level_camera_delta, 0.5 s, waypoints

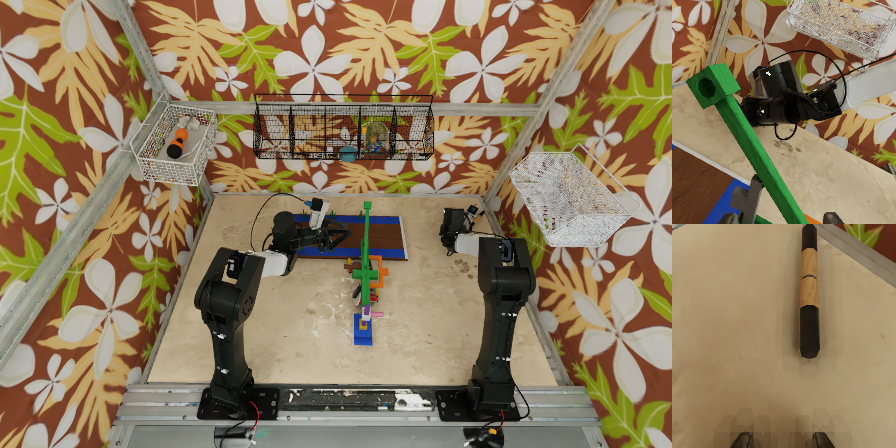R 473 856 660, 54 59 60, 75 0 -66, 28. L 34 677 528, 97 -2 23, 20 -41 -89, 42. Camera 874, 1 78 63, 100 -1 0

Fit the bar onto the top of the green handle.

R518474510509505494501 L509491523464506483501
